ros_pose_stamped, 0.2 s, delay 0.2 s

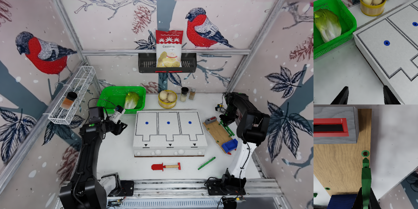R 369 -412 80, -17 -8 -98, 35 -94 2, 7. L 300 279 216, 58 -40 -71, -57 -82 1, 50. Camera -113 78 878, 65 -1 -76, -1 -100 0
right_pose: {position: {x: 0.3689, y: -0.4118, z: 0.0804}, orientation: {x: 0.979, y: 0.177, z: -0.093, w: 0.025}}
right_gripper: {position: 0.0074}
left_pose: {position: {x: 0.2997, y: 0.2793, z: 0.2157}, orientation: {x: 0.883, y: -0.273, z: 0.363, w: 0.116}}
left_gripper: {position: 0.0496}

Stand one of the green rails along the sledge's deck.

right_pose: {position: {x: 0.3715, y: -0.4127, z: 0.0747}, orientation: {x: 0.979, y: 0.177, z: -0.096, w: 0.024}}
right_gripper: {position: 0.0000}
left_pose: {position: {x: 0.3008, y: 0.2796, z: 0.2163}, orientation: {x: 0.882, y: -0.274, z: 0.365, w: 0.115}}
left_gripper: {position: 0.0501}
